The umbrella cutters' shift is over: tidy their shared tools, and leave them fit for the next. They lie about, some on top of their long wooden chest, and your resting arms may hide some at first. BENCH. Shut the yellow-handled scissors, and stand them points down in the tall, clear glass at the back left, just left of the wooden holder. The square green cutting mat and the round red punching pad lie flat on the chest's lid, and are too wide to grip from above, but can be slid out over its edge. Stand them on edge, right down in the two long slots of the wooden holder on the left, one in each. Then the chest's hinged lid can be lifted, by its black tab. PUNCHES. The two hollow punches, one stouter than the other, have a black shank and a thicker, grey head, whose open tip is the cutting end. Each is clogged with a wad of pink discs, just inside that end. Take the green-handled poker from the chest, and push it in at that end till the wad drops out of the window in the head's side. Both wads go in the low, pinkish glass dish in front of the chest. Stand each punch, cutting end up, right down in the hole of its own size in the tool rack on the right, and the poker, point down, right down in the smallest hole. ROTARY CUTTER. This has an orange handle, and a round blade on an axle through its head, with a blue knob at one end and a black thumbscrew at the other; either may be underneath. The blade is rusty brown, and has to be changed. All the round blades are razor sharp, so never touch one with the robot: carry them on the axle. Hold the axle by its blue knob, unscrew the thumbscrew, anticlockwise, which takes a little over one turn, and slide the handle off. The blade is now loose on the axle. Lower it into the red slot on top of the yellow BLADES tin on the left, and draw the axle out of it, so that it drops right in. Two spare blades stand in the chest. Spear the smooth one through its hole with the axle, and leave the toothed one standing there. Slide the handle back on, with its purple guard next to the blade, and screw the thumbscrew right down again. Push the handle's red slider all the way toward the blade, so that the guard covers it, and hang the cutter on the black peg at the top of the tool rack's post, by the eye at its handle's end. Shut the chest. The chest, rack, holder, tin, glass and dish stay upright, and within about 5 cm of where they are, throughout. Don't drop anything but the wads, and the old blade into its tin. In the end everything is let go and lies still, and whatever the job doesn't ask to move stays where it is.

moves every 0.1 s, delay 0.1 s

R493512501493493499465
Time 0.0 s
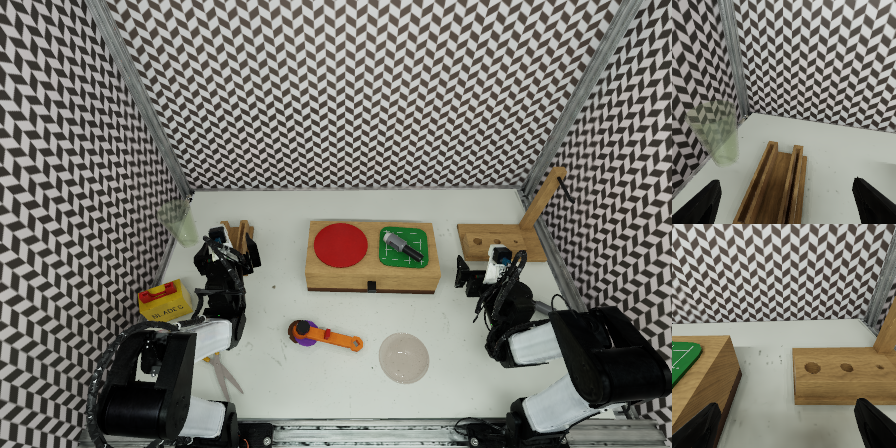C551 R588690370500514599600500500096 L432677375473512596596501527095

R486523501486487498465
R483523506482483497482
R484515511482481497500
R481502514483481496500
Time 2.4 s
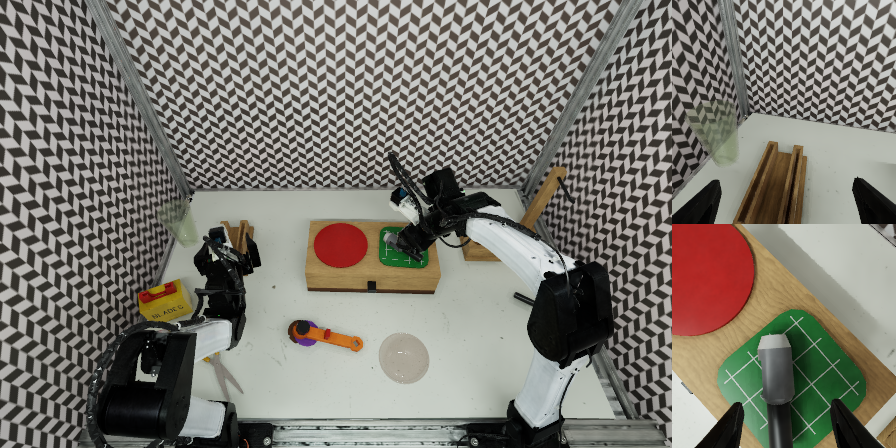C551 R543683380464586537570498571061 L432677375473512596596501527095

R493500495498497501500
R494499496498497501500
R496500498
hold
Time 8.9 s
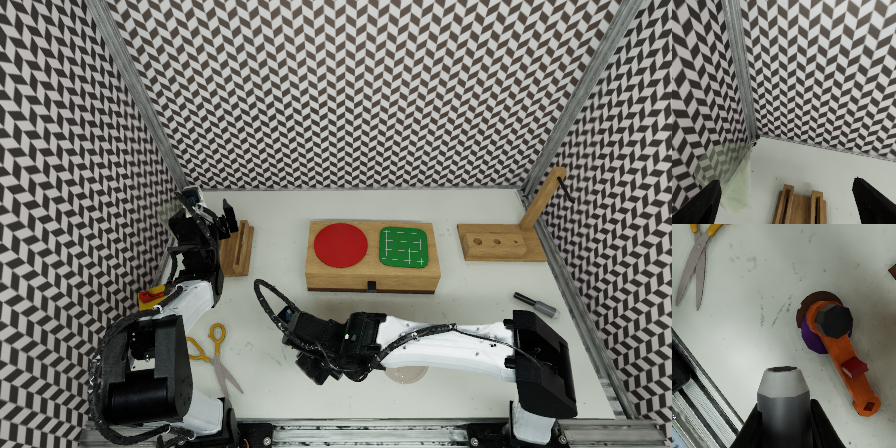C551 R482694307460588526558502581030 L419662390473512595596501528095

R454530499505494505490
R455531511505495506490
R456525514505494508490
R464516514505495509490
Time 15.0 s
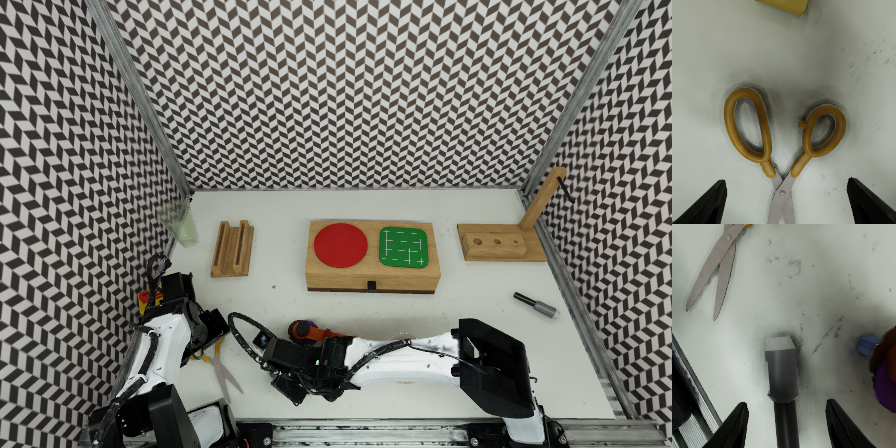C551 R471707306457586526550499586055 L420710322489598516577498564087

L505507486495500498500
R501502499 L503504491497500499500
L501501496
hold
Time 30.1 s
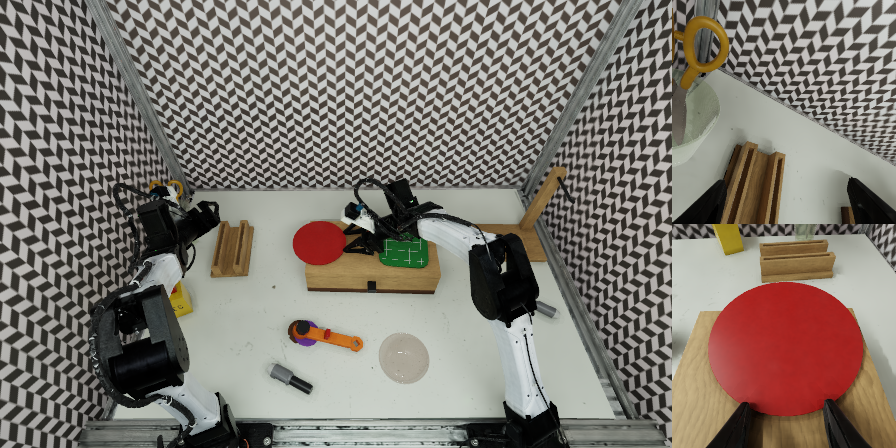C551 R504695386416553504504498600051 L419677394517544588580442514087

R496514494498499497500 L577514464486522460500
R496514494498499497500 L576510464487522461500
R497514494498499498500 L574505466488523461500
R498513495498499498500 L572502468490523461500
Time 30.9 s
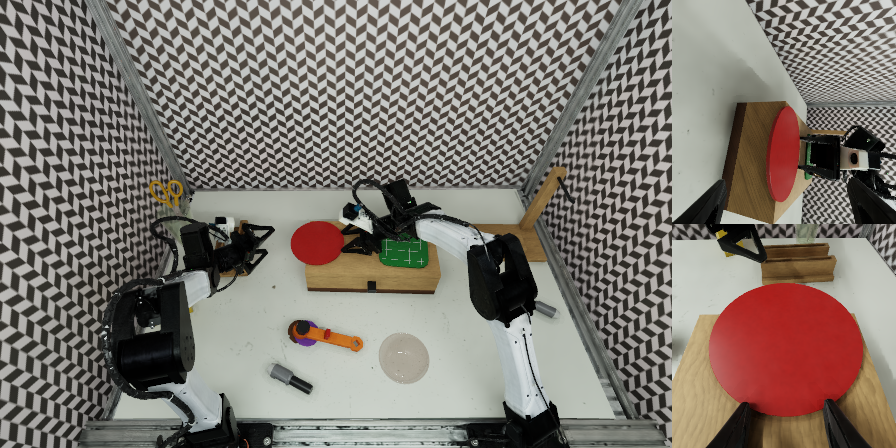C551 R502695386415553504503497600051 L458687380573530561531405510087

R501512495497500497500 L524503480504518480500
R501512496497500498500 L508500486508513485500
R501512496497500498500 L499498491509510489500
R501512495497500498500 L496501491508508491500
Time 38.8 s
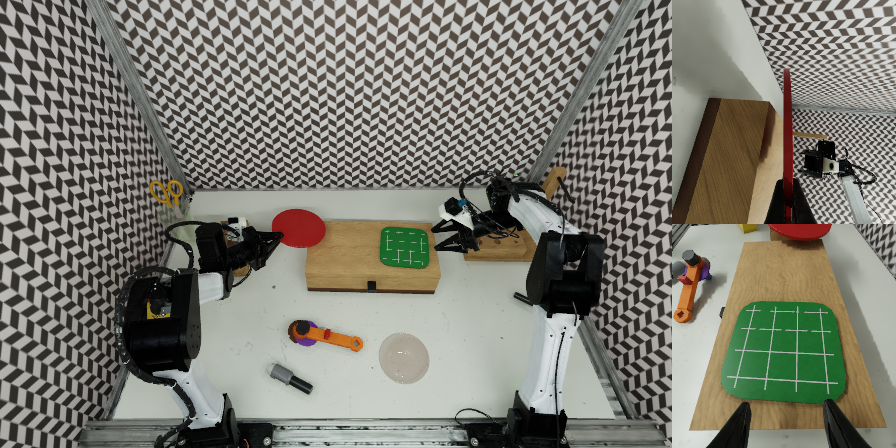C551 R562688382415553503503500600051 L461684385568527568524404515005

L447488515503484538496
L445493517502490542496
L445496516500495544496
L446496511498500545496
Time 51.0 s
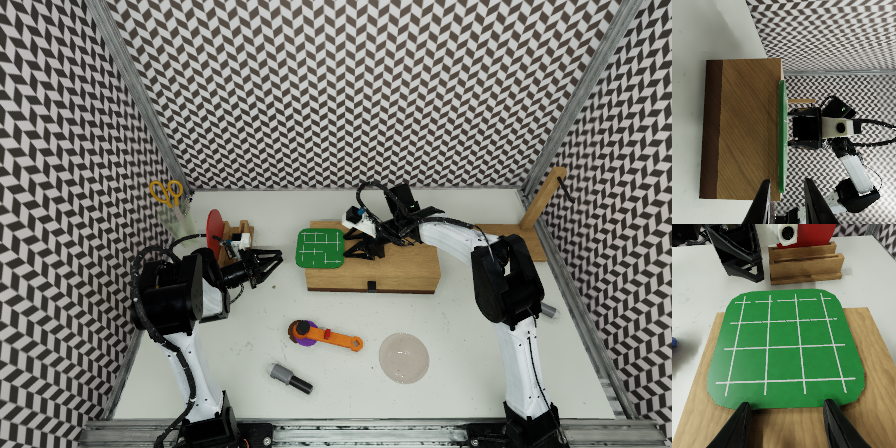C551 R504695382414551502503501600051 L463694375588506548506400500024

R494513504 L506499495499504499500
R497513502 L505499495499504499500
R499513501 L503499497499503499500
R500512499 L501500498
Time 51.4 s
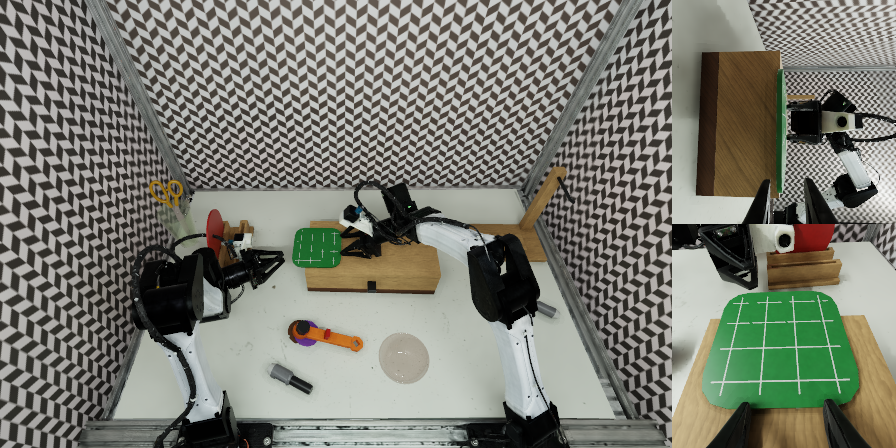C551 R502695384413550502503500600051 L464694373589505545505400501024

R501512499500500497500
R502512499499500497500
R502512498499500497500
R502512498499500497500
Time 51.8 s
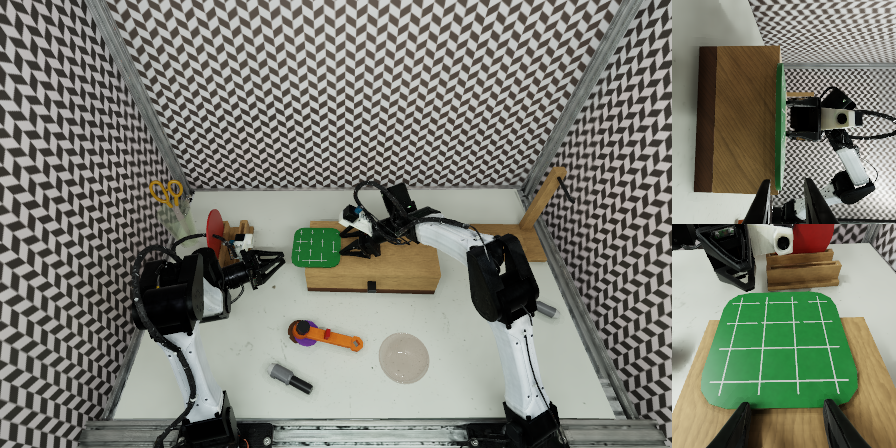C551 R501695384413549503503499600051 L465694373590505544505400501024

R502512498499500497500
R502512498499500497500
R502512498499500497500
R502512498499500497500
R502512498499500497500
R506511496498500496505 L499499502500499500520
R510509495497500496505 L499499503500498500520
R515504493497500496500 L501499505500498500512
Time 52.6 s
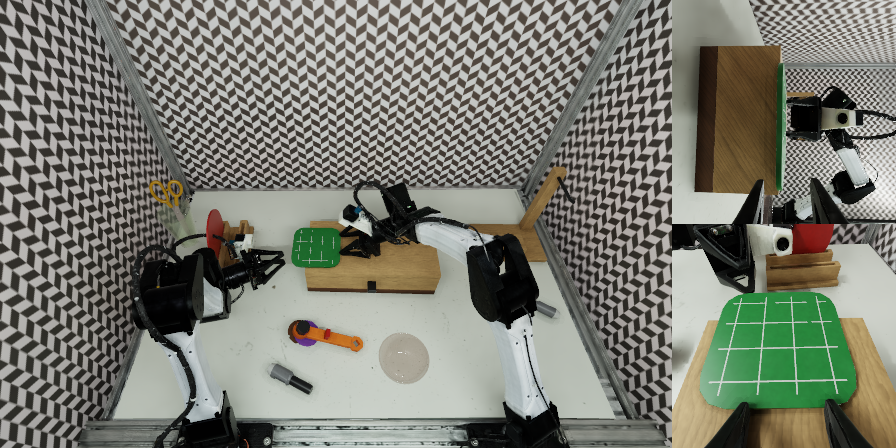C551 R501695384413549503503499600054 L465694373590505544505400501038

R520498492496500496500 L502499507501497500500
R524486501498504496500 L511500509
R527474509499508497500 L518501511
R527467505498517497500 L520500512501499501500
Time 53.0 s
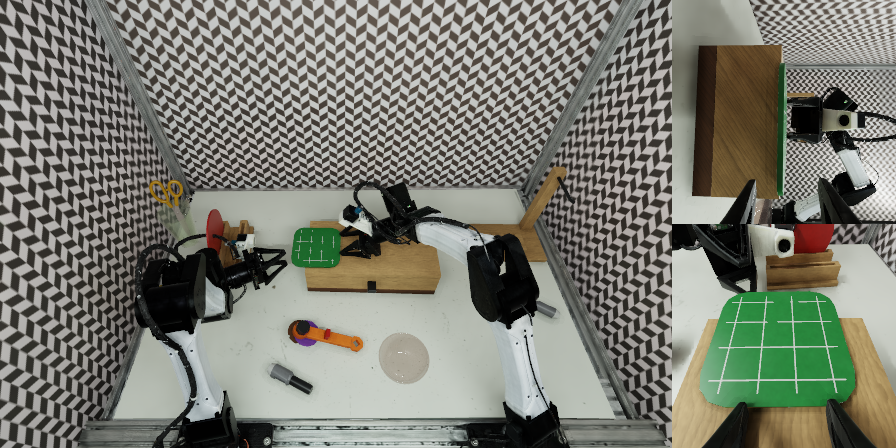C551 R502695384414550503503498600055 L467695374590505544505400502044

R525459502499525498500 L518499512
R523457481497535497500 L511498511
R518454466496540498500 L507501508499498500500
R510450451497543500500 L503502506
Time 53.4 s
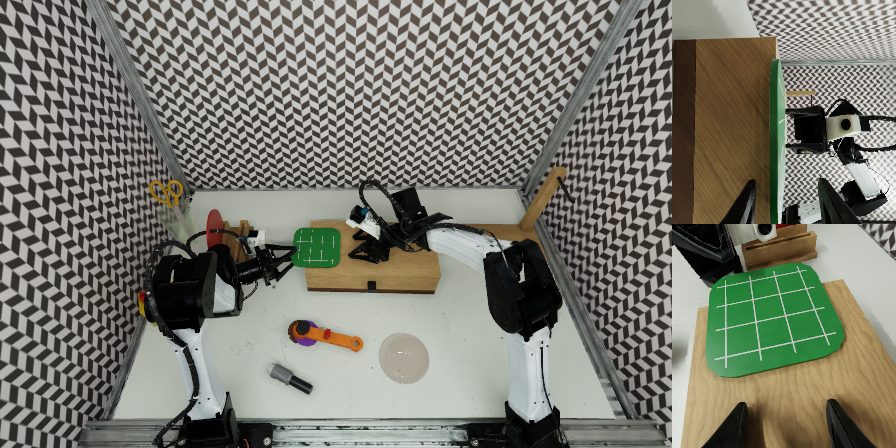C551 R509694379422560519527505596055 L473694376590505542505400500044

R505446448499545501500 L500502505
R502437455505545506500 L499500505
R501430463509545510500 L499500504
R505439478513545515500 L499500504
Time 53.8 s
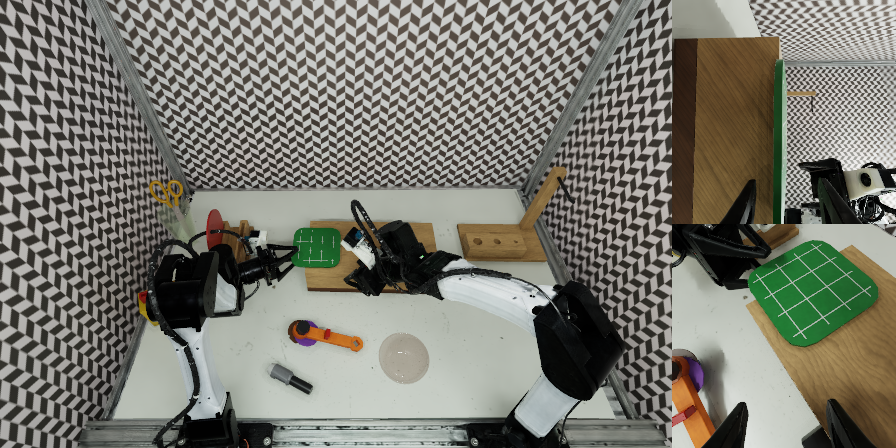C551 R507685354440567545562503578055 L474695376590505542505400501044

R511452489514546517500 L499500504
R527485503513548516500 L500500503
R537507511512549515500 L500501502
R542521514513548513500
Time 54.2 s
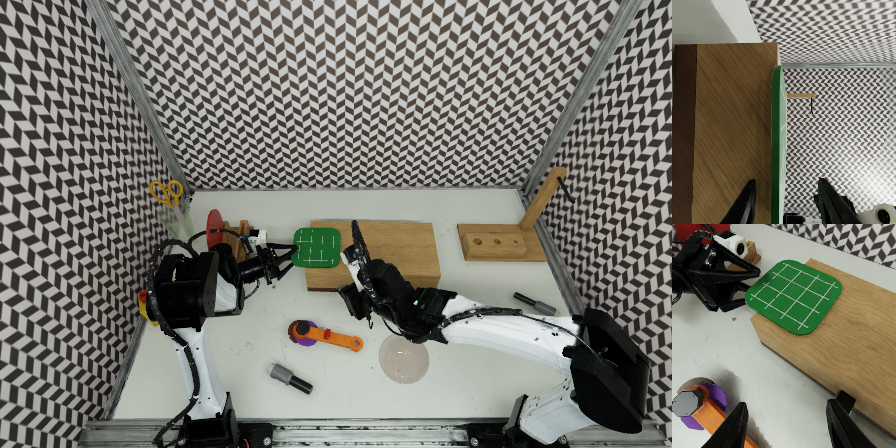C551 R509685347461559570587500549055 L473695377590505544505400501044

R539526513513547512500
R530526511513540510500
R524524509512535509500
R517512510511526509500
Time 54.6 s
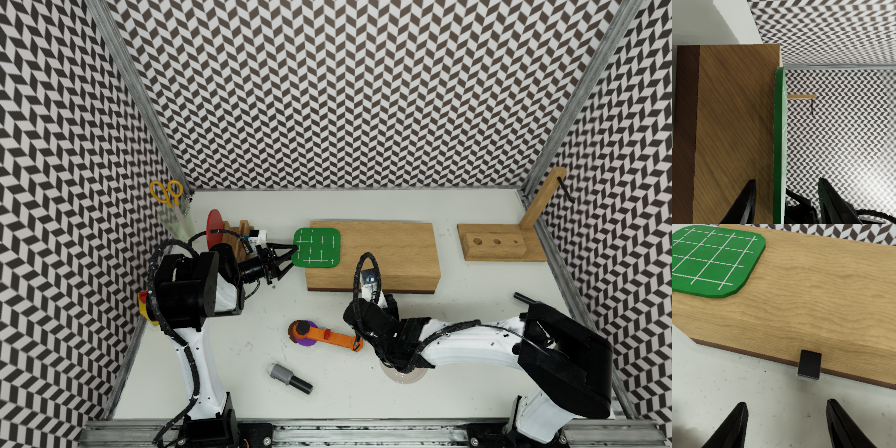C551 R518701347489554583598494517055 L473695377590505544505400501044

R511502509509519509500
R505488510508512510500
R500480509507508510500
R497478509506505509500
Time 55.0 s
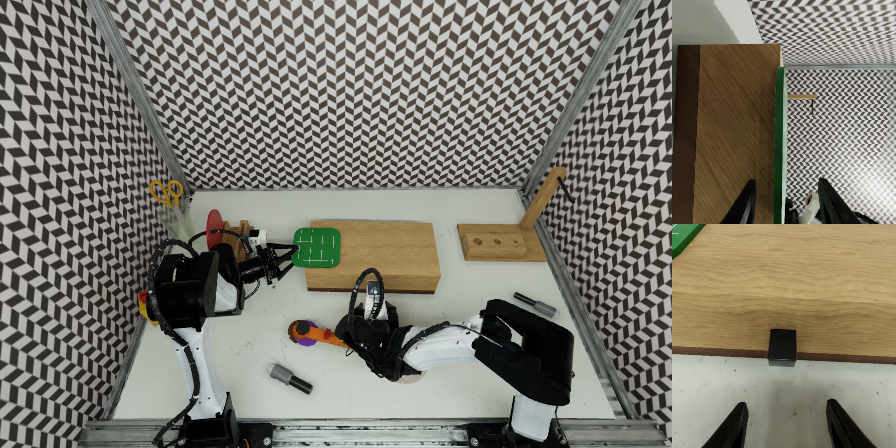C551 R522709348503550586600493500055 L474695377590505544505400501044

R496479508505503508500
R496480507504502508500
R496481507504502507500
R497482506504502507500
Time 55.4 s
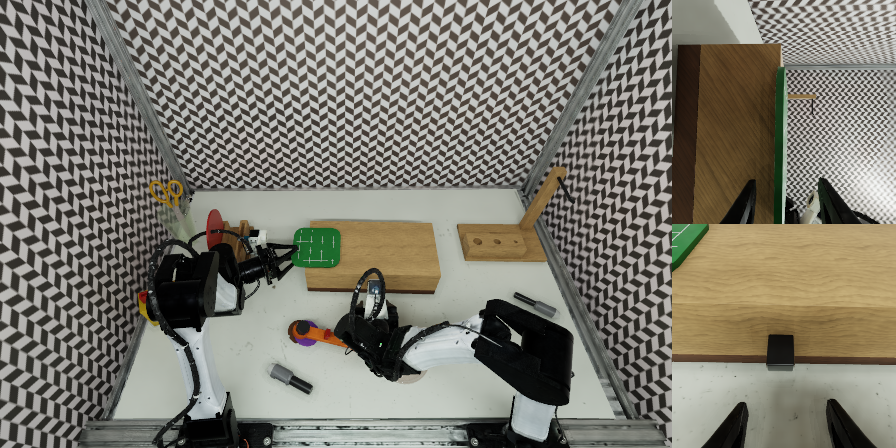C551 R522707348504549587600496498055 L474695377590505544505400502044

R498483506503502506500
R500486504502501504500
R500490503501500503500
R501496501
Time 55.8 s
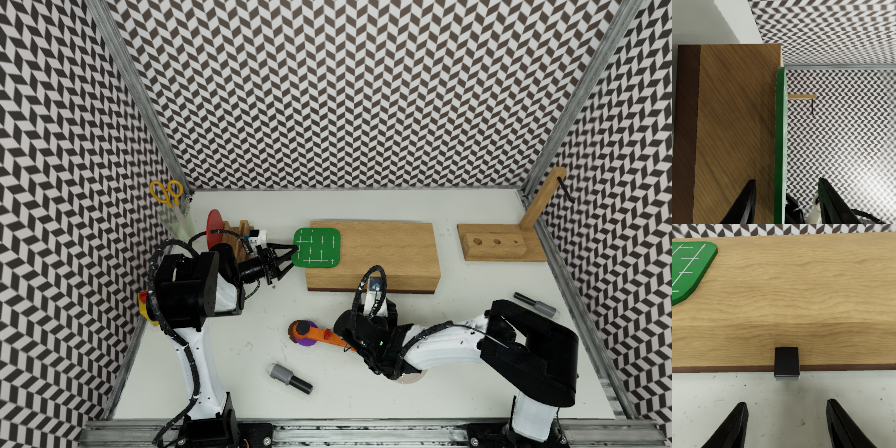C551 R520703349502546589600501497055 L474695377590505544505400502044

R501501501
R502503500
R501503500
R501504499
R501503499
R501503499
R501503499
R500503499
R500503499
R500503499 L500499500501500500460
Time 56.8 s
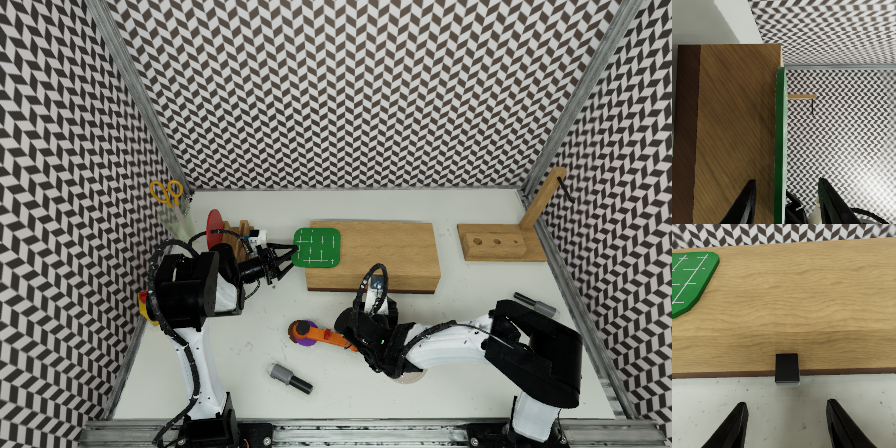C551 R521702350502546589600502497055 L474695377590505544505400502044

R500503499 L500499500501500500460
R500503499 L500499500501500500475
R501503499
R501503499
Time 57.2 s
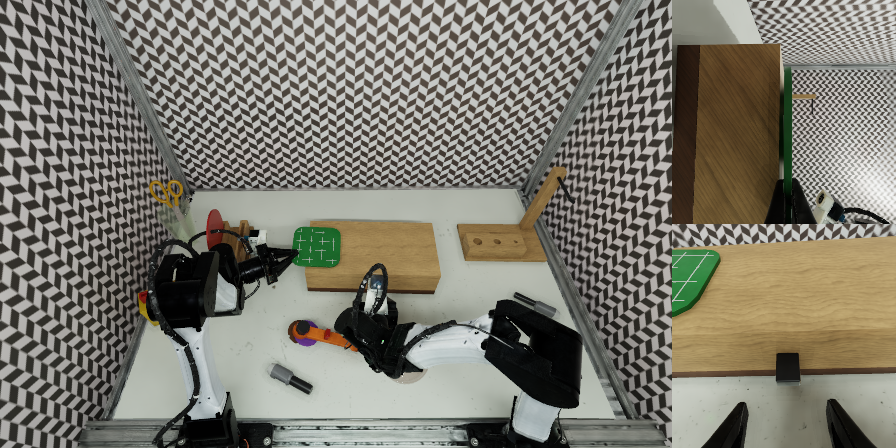C551 R521703350502546589600502497055 L474695377590505544505400501005

R501502499
R501502499
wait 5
L498500500498500500496
L496500499497499500496
L493498501495497501496
L490496503494495502496
L486491508493491506496
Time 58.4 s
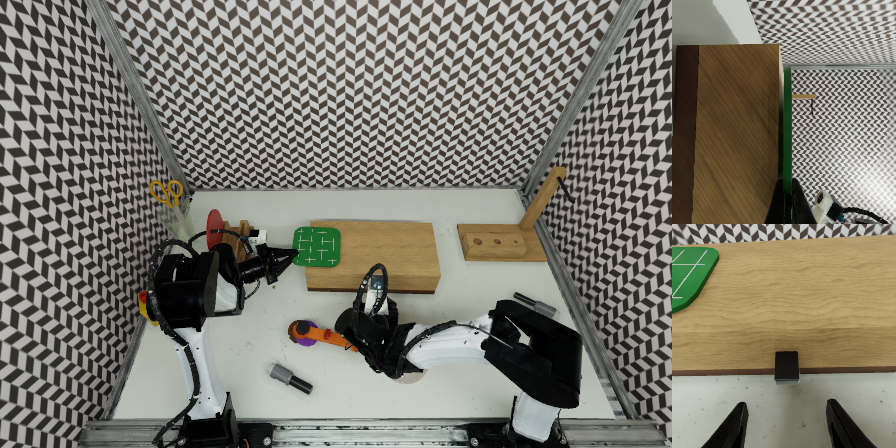C551 R521703349502546589600501497055 L474695377590505544505400502005

L480487514494486509496
L475481521497481515496
L472477525499478520496
L469471521501478526496
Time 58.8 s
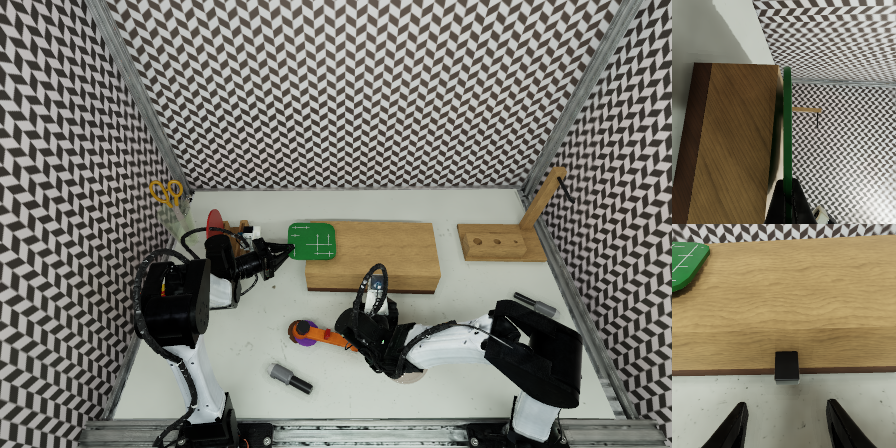C551 R521703349502546589600501497055 L470691381583515553513401508005

L467469515501478529496
L466469501500481533496
L465471491498483535496
L463473482497486538496
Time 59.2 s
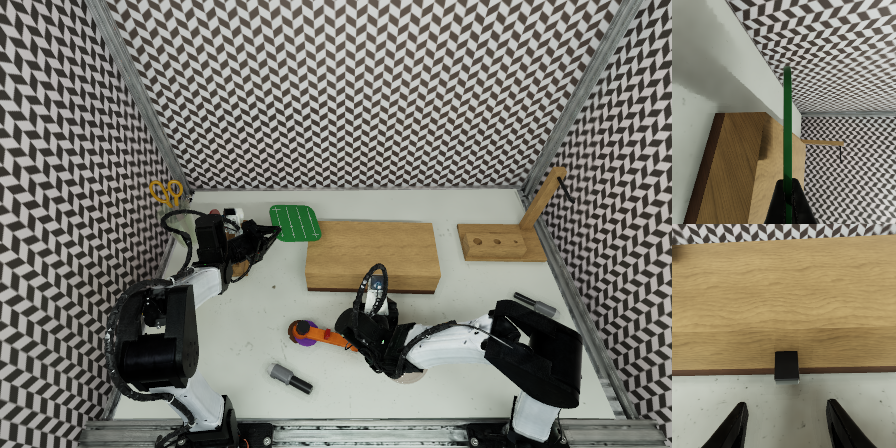C551 R521703349502547589600501497055 L460678385561535571540409512005

L463473477497490540496
L463480481495495542496
L462486486493499543496
L461496496489504544496
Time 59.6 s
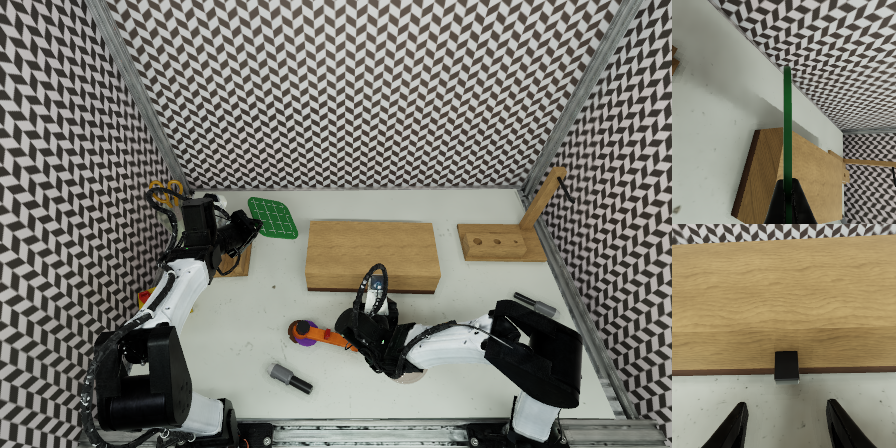C551 R521703349502547589600501497055 L450669383537555575569430518005

L460504501485507544496
L460513505482510542496
L460517501479512540496
L463513499480514536496
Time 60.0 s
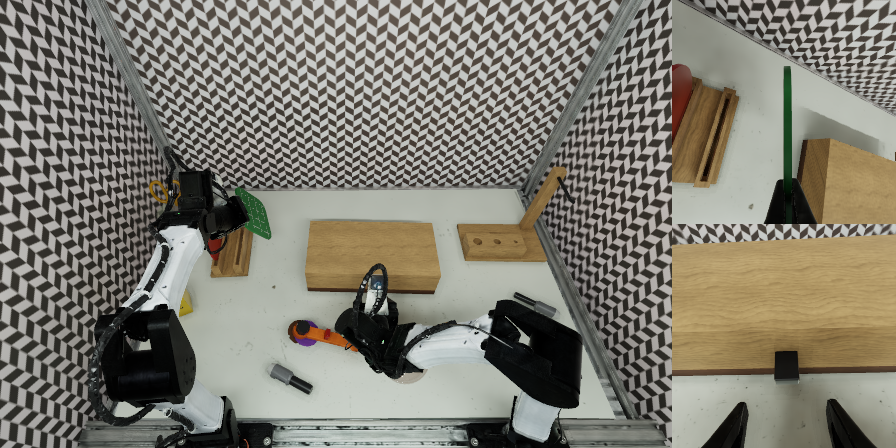C551 R521703349502547589600501497055 L441669388519572566589459519005

L466505499483514532496
L471501499487512526496
L475499499490510521496
L480501498493507515496
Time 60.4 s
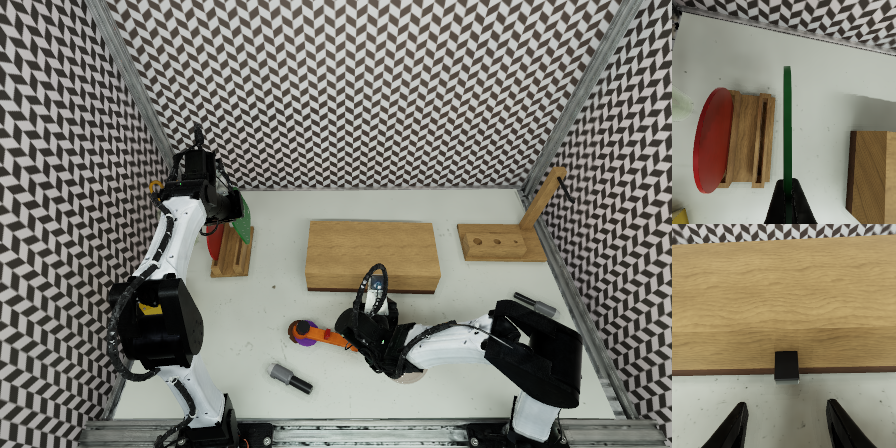C551 R521703349502547589600501497055 L434672392504584554599489510005

L484502498496504510496
L487507495497502507496
L489509495498501504496
L491512494498500503496
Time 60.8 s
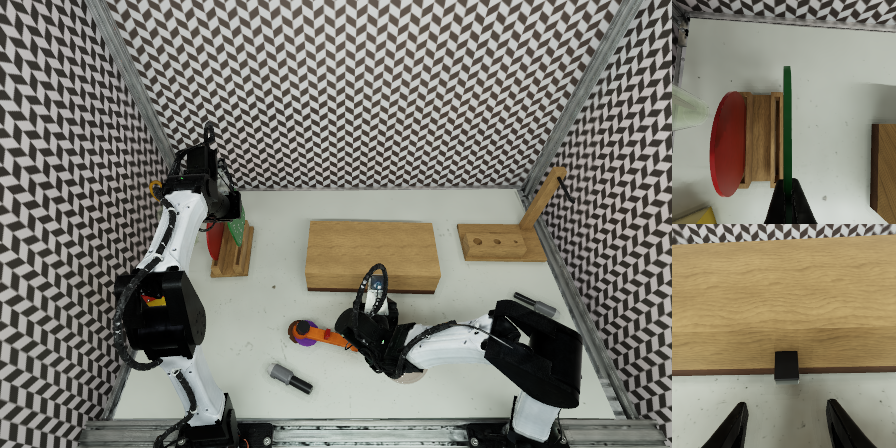C551 R521703349502547589600501497055 L432674393500587550600498505005

L491515494498499502496
L492511495
L492506496500499502496
L492500497
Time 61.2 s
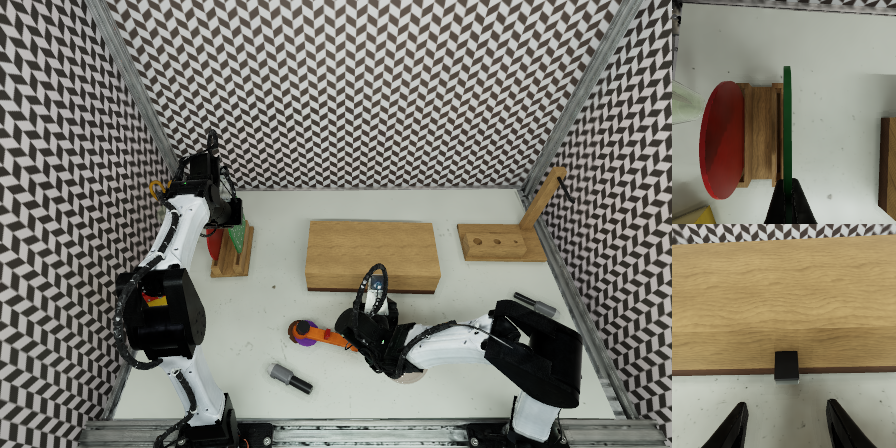C551 R521703349502547588600501497055 L431680391499588547600499504005

L492497498
L492496498
L493497497
L493497497
